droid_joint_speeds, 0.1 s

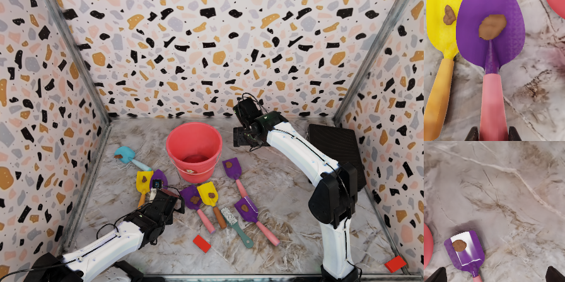R joints 32 121 117 -60 18 27, 456 -87 195, 54 -5 -84, -2 -100 5, 83. L joints -30 63 23 -20 -27 -26, 245 248 62, 63 16 -76, 11 -99 -11, 21. Camera -132 58 876, 65 0 -76, 0 -100 0

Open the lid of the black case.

[-0.24, 0.07, -0.06, 0.02, 0.17, -0.23, 0.10, 0.00, 0.00, 0.00, 0.00, 0.00, 0.00, 1.00]
